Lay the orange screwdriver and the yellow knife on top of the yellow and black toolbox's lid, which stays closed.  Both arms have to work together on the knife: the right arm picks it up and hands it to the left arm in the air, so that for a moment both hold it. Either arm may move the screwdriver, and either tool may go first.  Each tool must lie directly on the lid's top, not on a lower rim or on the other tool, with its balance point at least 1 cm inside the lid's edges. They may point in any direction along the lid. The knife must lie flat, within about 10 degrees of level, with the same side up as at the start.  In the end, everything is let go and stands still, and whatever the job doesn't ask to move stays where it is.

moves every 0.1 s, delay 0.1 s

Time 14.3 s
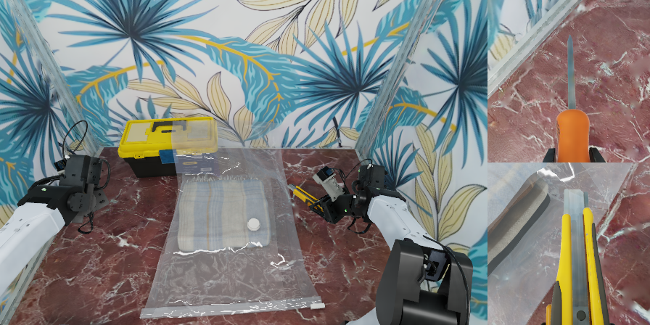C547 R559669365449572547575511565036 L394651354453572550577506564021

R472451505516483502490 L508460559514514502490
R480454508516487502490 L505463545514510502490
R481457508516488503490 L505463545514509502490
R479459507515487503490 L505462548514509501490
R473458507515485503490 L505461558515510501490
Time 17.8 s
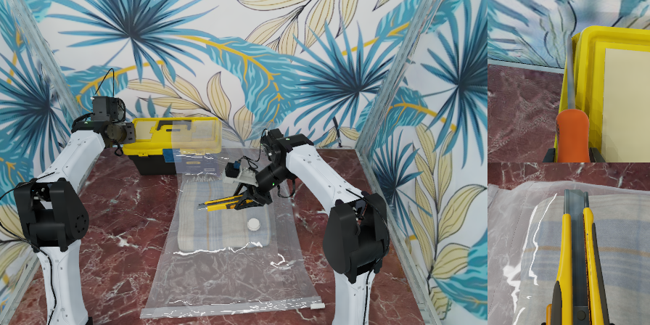C547 R499656356430569482483509598036 L400653426485567573598502517021

R492476508508499510490 L523500506502508497490
R492476509508499510490 L523500506502508497490
R493478507507499509490 L523500506502508497490
R495481506506499507490 L521500505501507497490
R498486504505500504490 L519500503501506498490
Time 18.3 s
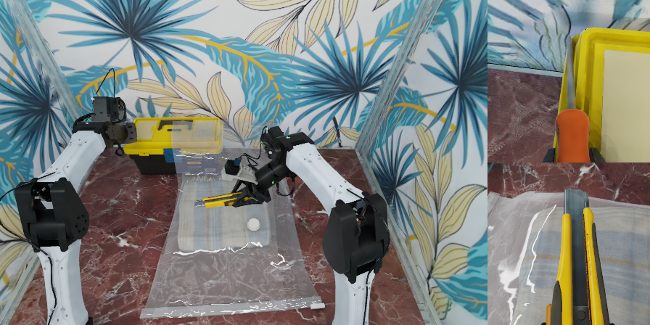C547 R497652357426565482482506598036 L401653427488565575599501515021

R500492502503500502490 L514500501500504498490
R501495500 L508500499
R502495499 L501500498
R502496499 L496500497
R501498499 L494500497
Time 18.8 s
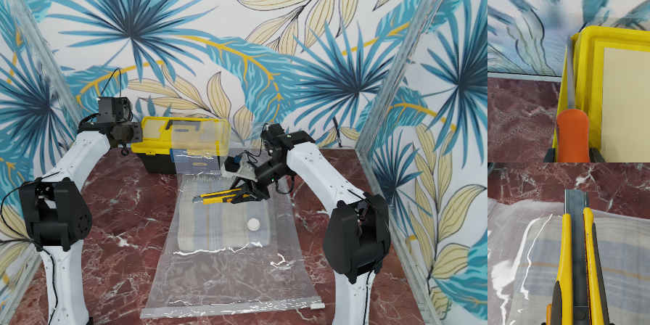C547 R496650358425564484481502598036 L407653428494565576600498509021

L494500497
L494500498
R501502500 L494500498
R501502500 L494500498
R501502500 L495500498
L495499498
L495499499
L495499499
L495499499
L496499499
L496499499
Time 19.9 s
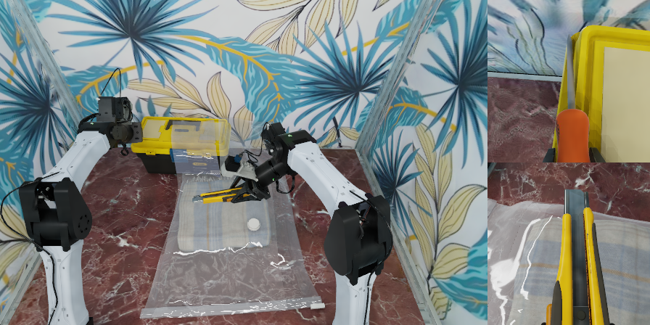C547 R496649358424564484481501598036 L407653428494565576600498509021

L496499499
L496488499
L496478499
L510474505501502501490
L524471514504505501490
L522475516506504501490
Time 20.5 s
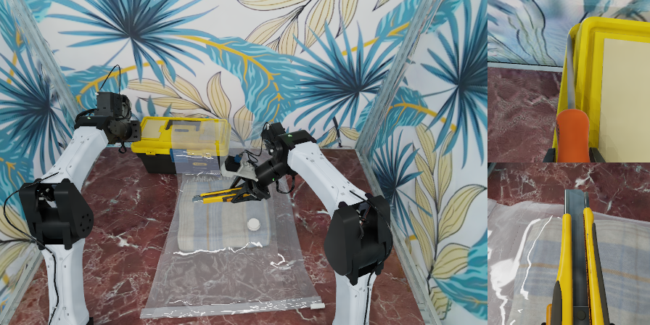C547 R496649358424564484481501598036 L407651426494570572600499509021

L534481518506507501490
L543487518506509500490
L549489520507511499490
L544491516506511499490
L540497513505510498490
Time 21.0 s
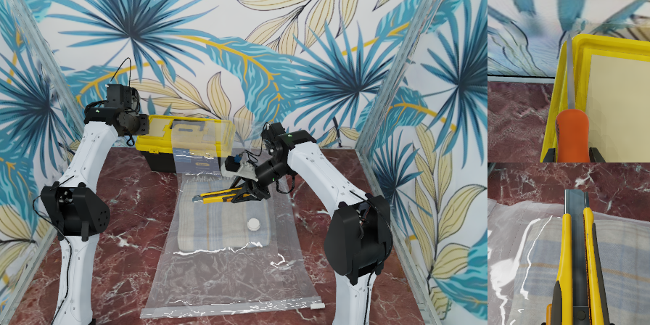C547 R496649358424564485481501598036 L415648431496568573600500505021

L533503511504509499490
L519505511504505500490
L505507511504501501490
L498510512504500501490
L497511509503499502490
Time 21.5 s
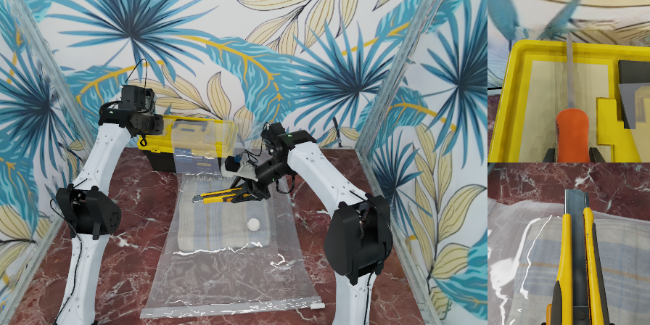C547 R496649358425564485481501598036 L427650434506567574600497495021

L495507504502499502490
L494508502
L494510501500498502490
L494511500499498502490
L494509499498498503490
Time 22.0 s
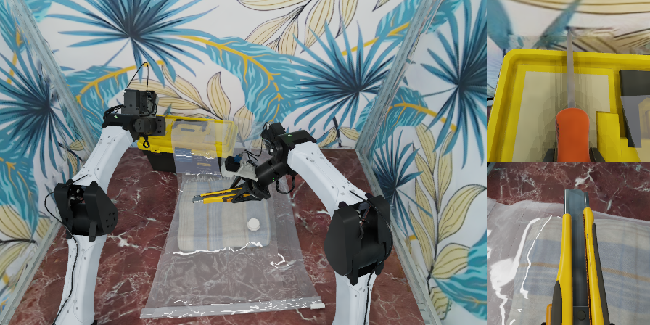C547 R496649358425564485481501598036 L427652437507563577600497493021

L493508498498498503490
L493508497497498503490
L493508497497498503490
L493508497497497503490
L493508497497497502490
L494508497498498502490
L495508497498498502490
L495508497497498502490
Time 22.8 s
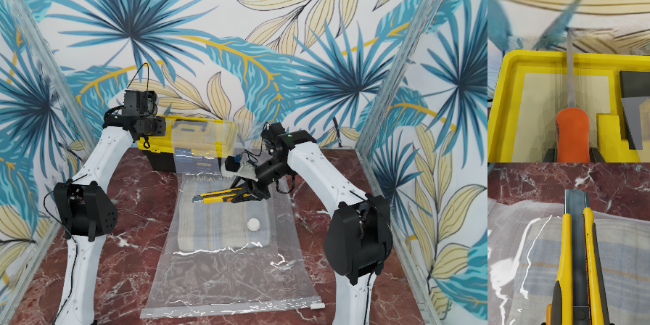C547 R496649358425564485481501598036 L427652437507563577600497493021

L495507497497498502490
L495507497497498501490
L496507498497498501490
L496507498497499501490
L498507498
